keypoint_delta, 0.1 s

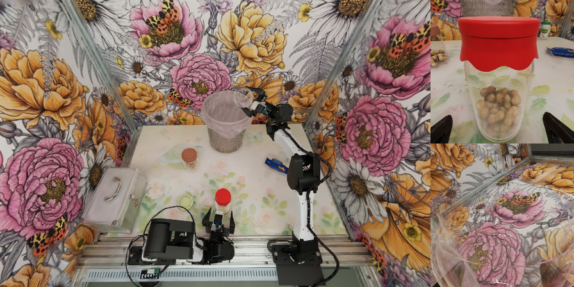R 119 502 661, -88 -35 32, 46 -80 39, 80. L 15 844 266, 19 11 98, 98 0 -19, 95. Camera 909, -1 78 62, 100 1 0

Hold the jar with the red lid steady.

R520494446509475515505509509 L504512520508496497501493503
